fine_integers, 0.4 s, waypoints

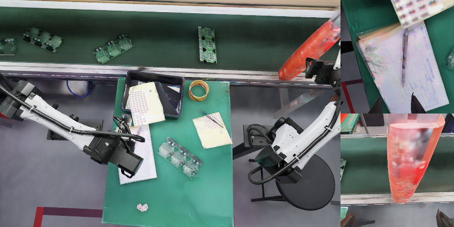R 190 -461 305, 84 -3 -54, -3 -100 1, 92. L -71 180 110, 25 -7 -97, -17 -98 2, 31. Camera -198 13 962, 29 1 -96, 4 -100 0
19012,-46100,30502,27411,-411,14875,9180,-7058,17983,11017,30600,-2591,3940,3112

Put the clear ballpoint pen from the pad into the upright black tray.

19013,-46099,30508,27409,-410,14877,9180,-8419,16795,10917,30203,-2762,4388,3024
